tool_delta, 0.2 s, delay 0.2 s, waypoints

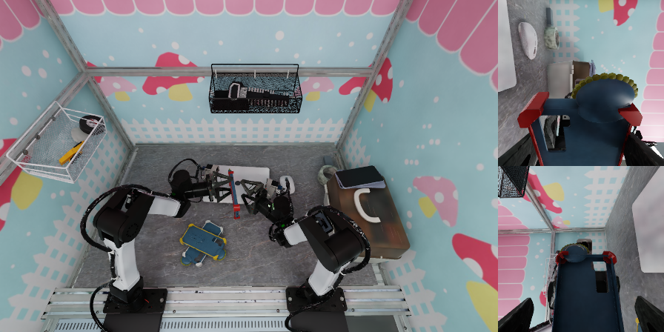R -15 719 459, -73 0 68, 0 100 0, 99. L -68 723 482, 98 1 18, 1 -100 2, 79. Camera 896, 0 78 63, 100 -1 0

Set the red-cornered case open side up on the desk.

R470505504500490501500 L500499500500500500493
